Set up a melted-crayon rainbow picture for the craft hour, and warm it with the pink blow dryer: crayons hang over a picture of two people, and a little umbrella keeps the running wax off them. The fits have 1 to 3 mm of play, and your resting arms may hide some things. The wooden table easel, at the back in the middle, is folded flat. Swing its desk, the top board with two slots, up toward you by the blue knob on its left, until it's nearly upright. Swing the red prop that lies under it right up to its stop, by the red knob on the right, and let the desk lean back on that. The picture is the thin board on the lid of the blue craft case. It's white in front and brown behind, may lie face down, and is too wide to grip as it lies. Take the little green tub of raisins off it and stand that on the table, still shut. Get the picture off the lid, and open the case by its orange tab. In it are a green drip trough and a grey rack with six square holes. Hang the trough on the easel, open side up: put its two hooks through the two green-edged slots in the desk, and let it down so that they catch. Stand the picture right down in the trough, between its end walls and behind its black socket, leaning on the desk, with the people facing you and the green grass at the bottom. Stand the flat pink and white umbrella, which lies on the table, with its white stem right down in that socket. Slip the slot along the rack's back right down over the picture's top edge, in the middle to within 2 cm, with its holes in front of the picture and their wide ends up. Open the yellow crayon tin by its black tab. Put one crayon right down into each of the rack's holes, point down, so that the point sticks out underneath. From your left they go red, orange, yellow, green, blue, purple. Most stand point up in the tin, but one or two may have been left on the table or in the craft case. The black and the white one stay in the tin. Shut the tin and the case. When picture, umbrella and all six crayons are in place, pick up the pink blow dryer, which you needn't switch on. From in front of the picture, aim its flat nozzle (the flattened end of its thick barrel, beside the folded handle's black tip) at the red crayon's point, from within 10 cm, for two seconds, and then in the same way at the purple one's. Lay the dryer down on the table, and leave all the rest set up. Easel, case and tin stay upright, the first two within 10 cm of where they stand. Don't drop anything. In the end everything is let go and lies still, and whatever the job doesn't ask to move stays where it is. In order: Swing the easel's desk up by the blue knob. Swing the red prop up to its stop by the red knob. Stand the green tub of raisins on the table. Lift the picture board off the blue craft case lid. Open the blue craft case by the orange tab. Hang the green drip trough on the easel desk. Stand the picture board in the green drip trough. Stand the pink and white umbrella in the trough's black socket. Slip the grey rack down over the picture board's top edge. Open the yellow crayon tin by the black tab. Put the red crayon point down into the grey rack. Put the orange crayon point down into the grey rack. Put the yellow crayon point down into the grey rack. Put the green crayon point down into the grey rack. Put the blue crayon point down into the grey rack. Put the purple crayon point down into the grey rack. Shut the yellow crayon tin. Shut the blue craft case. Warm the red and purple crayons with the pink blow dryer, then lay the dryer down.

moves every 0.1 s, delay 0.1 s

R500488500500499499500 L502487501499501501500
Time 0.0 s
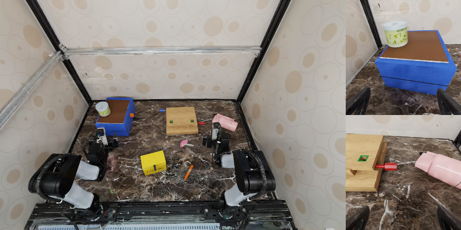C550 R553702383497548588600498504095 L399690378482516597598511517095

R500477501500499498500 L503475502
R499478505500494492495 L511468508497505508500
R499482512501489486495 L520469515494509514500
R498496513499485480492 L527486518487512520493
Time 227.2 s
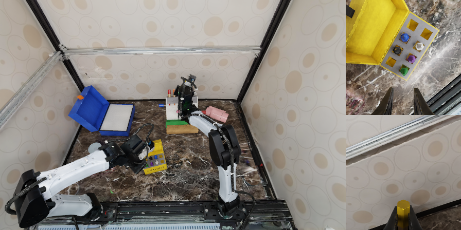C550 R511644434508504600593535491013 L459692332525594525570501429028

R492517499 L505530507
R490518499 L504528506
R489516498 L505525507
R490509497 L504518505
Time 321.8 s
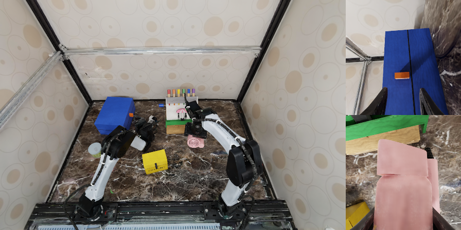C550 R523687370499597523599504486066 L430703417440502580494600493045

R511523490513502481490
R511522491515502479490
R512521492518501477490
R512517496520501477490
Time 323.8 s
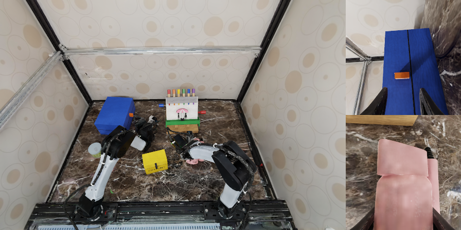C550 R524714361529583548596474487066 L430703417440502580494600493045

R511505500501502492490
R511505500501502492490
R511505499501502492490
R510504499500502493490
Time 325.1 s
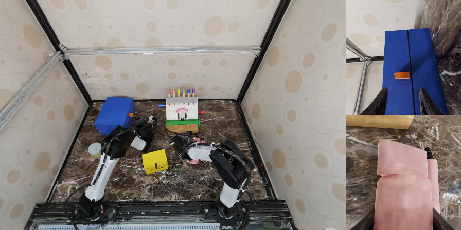C550 R525714362535579550594469485066 L430703417440502580494600493045

R503503497
R503503497
R503503497
R503503497
R503503497
R503503497
R503503497
R503503497
R503503497
R503503497498500499521
R503503497498500499521
R502502497498500500515
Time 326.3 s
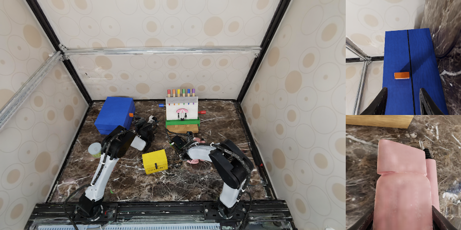C550 R526715361536579549593467485078 L430703417440502580494600493045

R499497501
R498497501
R498497501
R498497501
R498497501
R494488496
R490478491
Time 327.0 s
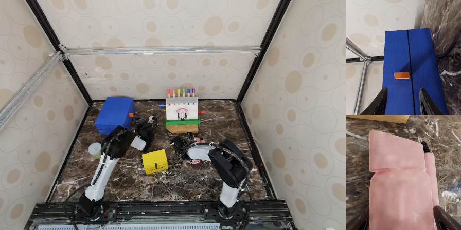C550 R527716360537580548593466485086 L430703417440502580494600493045

R486469487
R481462488502500503500
R480460488503500503500
R484463486
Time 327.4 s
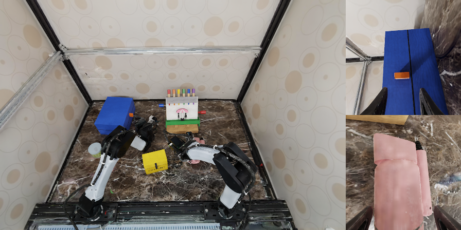C550 R525709357537580547593466486086 L430703417440502580494600493045

R490474489
R494483493
R496489498
R495491501
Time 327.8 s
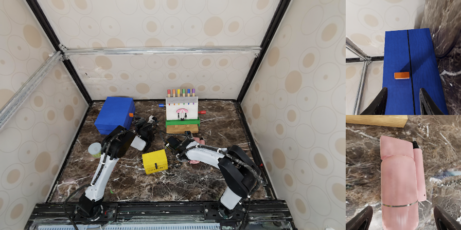C550 R523703353537581546593466485086 L430703417440502580494600493045

R493490503503500502500
R492490504504499502500
R492491504504499502500
R495494503503499502500
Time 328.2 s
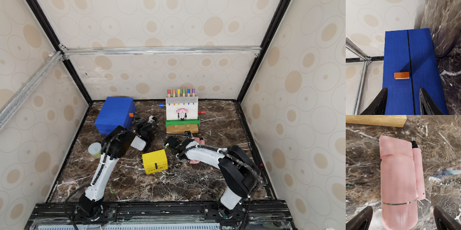C550 R522702353537581546593466485086 L430703417440502580494600493045

R498496503
R500497503
R500498502
R500499502
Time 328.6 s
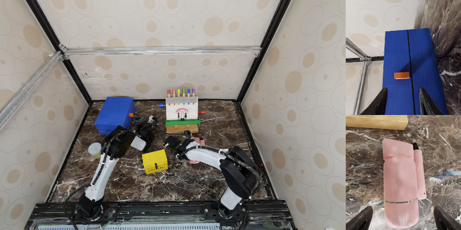C550 R521701353536580548593467485086 L430703417440502580494600493045

R499499502
hold
hold
hold
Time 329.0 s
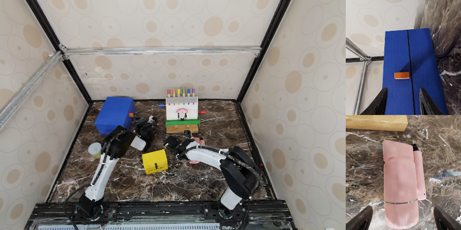C550 R521701353536580548593468485086 L430703417440502580494600493045

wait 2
R492487497499498502500
R483473494499496505500
R467461488498491508500
R456458480496487510500
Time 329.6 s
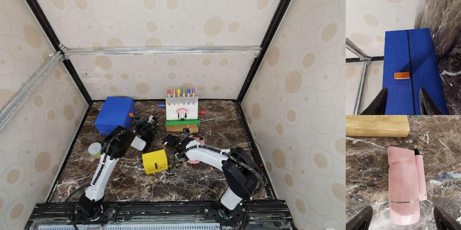C550 R517695354532580551595471486086 L430703417440502580494600493045

R455472474493486508492
R459487473491487505492
R464497474490488503500
R475503480491492501500
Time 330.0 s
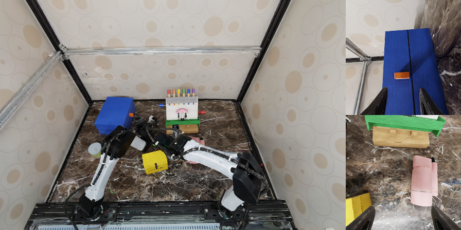C550 R502682350515581556598482500079 L430703417440502580494600493045

R472505481491492502500
R468505480491491502500
R460502479491490503500
R468504482492492502500
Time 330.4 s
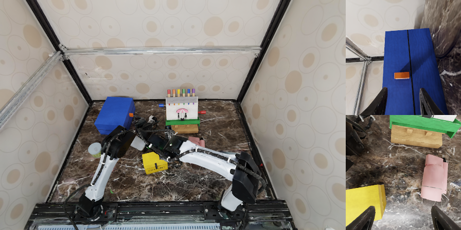C550 R493678346506583555599486510079 L430703417440502580494600493045

R468510482492492502493
R466516481491492503493
R458517479491491505500
R459527481491491506500
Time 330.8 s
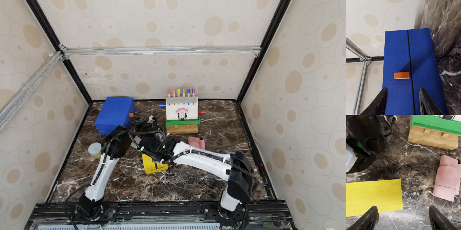C550 R482677342498585553598490518073 L430703417440502580494600493045

R463535484491493507500
R474540488492495506500
R483543490493497503500
R489543491494497501500
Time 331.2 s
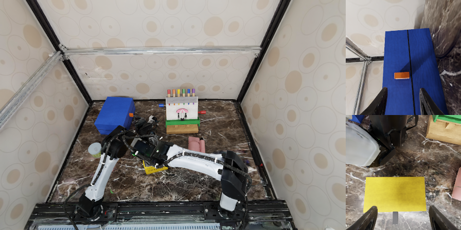C550 R474682339490587549597497524073 L430703417440502580494600493045

R490540493495498501500
R492532493495498500500
R493525493495498500500
R495519493496498500500
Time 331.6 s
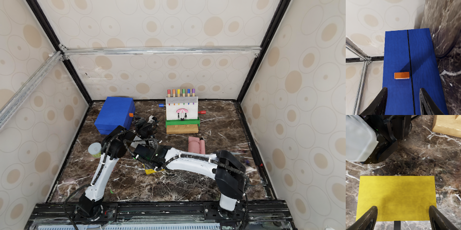C550 R472689339489587548597499525073 L430703417440502580494600493045

R497518492495498499500
R500505486495498498500
R502491479495498498500
R505477475496499498500
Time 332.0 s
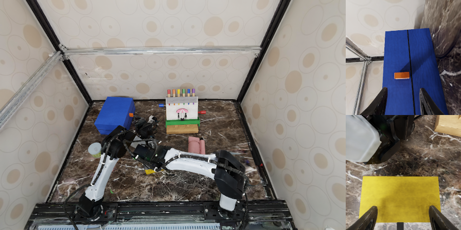C550 R472690338488587548597499525073 L430703417440502580494600493045

R506464475496500500500
R507469482
R508481489
R509495493497501498500
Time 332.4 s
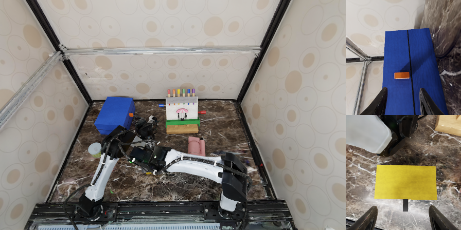C550 R471681332487588547596500527073 L430703417440502580494600493045

R506501495498500498500
R504500496
R502500496
R502500496
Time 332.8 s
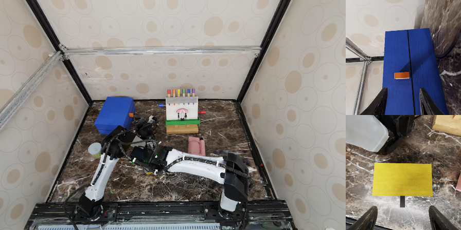C550 R473681331488588546596499526073 L430703417440502580494600493045

R501499497
R501499497
R500499498
hold
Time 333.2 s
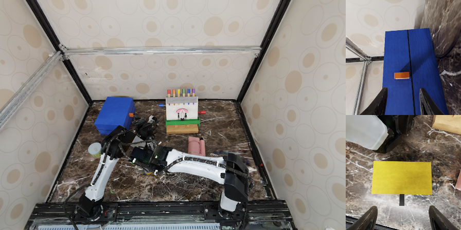C550 R473681331489588545596499526073 L430703417440502580494600493045

hold
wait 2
R499509507
R498516513500501500500
R496523517
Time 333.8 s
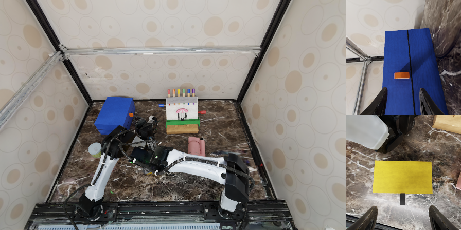C550 R473681330488589545596500526073 L430703417440502580494600493045

R495525518
R494524516
R494524511
R495524508
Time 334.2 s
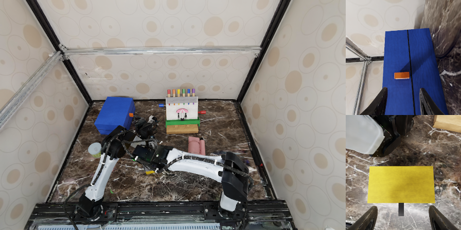C550 R473685334487588545597501524073 L430703417440502580494600493045

R496523506
R497522506500499497500
R497521506
R498521506
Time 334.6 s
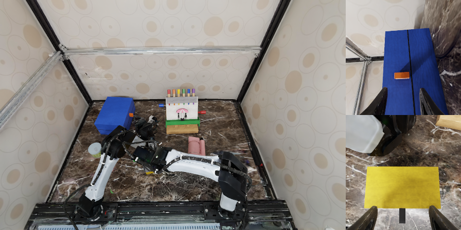C550 R472688334487588545597502525073 L430703417440502580494600493045

R499521506
R499521505
R499518506
R499516505
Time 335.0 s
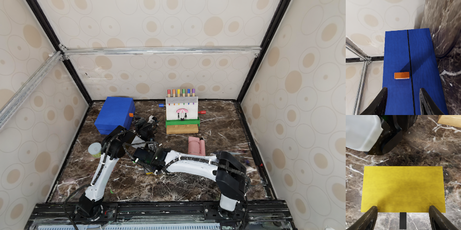C550 R472691334487588545597502525073 L430703417440502580494600493045

R500514505
R500513505499499497500
R501513505499499497500
R501513505499499497500
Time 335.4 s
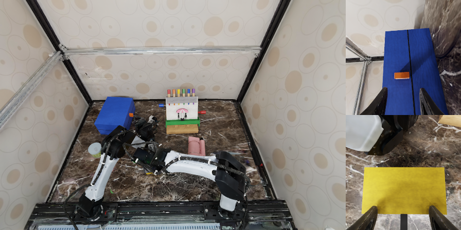C550 R471691335486588545597502525073 L430703417440502580494600493045

R501512504
R501510502
R501509501
R502509500
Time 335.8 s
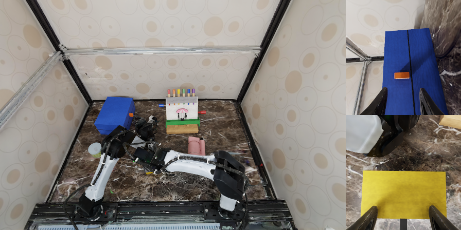C550 R471692336487588546596501526073 L430703417440502580494600493045

R502509500
R502509500
R502509500
R502509500
R502509499
R502509499
R502509499
R502499499
R502489499
R502479499
R502469499
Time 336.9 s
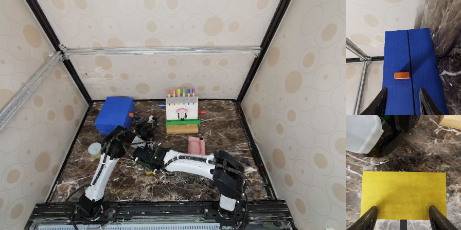C550 R471692336488588545596500526073 L430703417440502580494600493045

R505460498
R507457497
R523465494498498499500
R537470491497496499500
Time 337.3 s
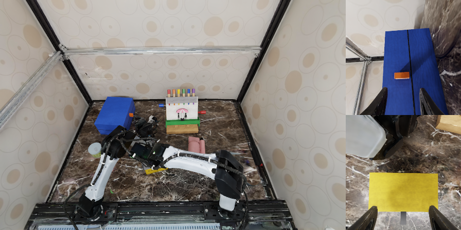C550 R471686336489589543596499526073 L430703417440502580494600493045

R538473491497495500500
R543477488496494501509
R542483487496494501509
R544488486495493500505
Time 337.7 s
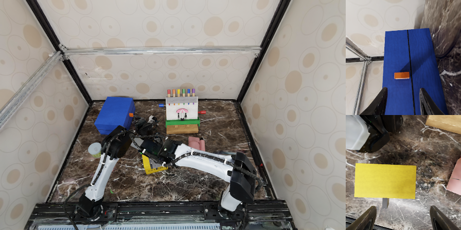C550 R482682335489591539596499529078 L430703417440502580494600493045

R543487486496494501506
R539487487496494502506
R535488487497495502500
R530489489497496502500
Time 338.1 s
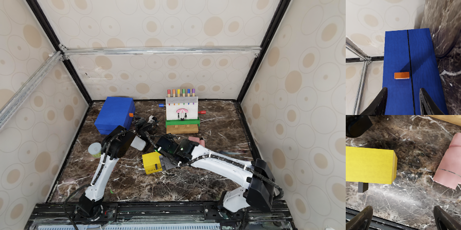C550 R496681332489593534595500532086 L430703417440502580494600493045

R519490490498496502500
R516490491499497502500
R515490492499497502500
R516490492
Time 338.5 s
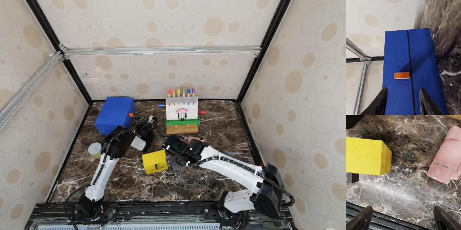C550 R502681331488594530594501534086 L430703417440502580494600493045

R515489493
R513489493
R513490493500499502500
R513490494
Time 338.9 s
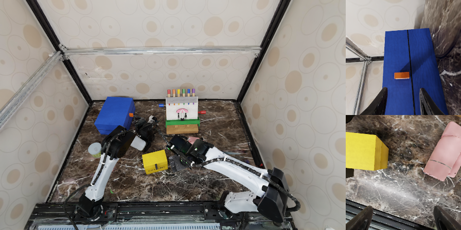C550 R506681330488595529594502535086 L430703417440502580494600493045

R512490494
R509490494
R506490494
R505490495
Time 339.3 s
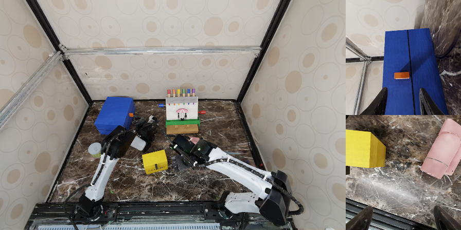C550 R508681329488595528594502534086 L430703417440502580494600493045

R504491495
R504490496
R504490496
R503491497
R502494498
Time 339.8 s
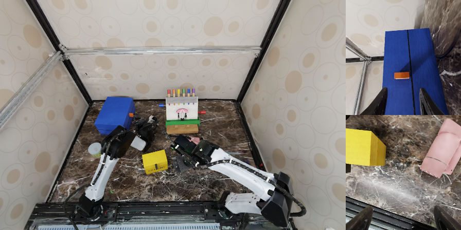C550 R509679329486595529594503535086 L430703417440502580494600493045

R500497499
hold
R498498500
R498498501
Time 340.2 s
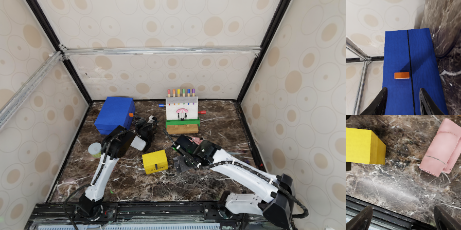C550 R510679328486595529594503535086 L430703417440502580494600493045

R498498501
R498498501
R498498501
R498498501
R499499501
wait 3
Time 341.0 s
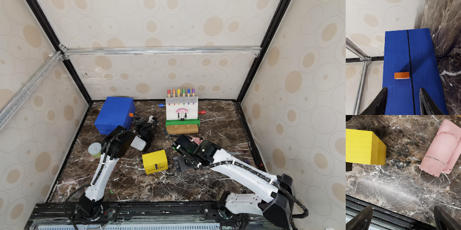C550 R509678328486595529594503535086 L430703417440502580494600493045

hold
hold
hold
hold
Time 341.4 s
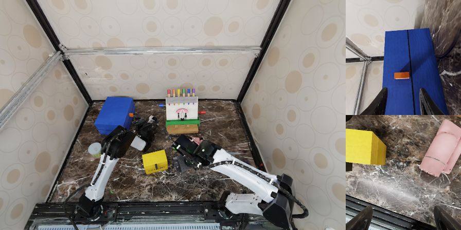C550 R509678328486595529594503535086 L430703417440502580494600493045

hold
hold
hold
hold
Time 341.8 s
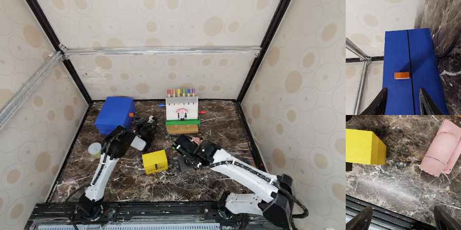C550 R509678328486595529594503535086 L430703417440502580494600493045

hold
hold
hold
hold
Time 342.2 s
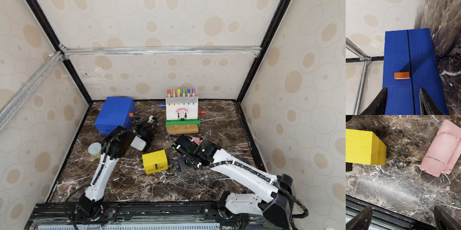C550 R509678328486595529594503535086 L430703417440502580494600493045

done
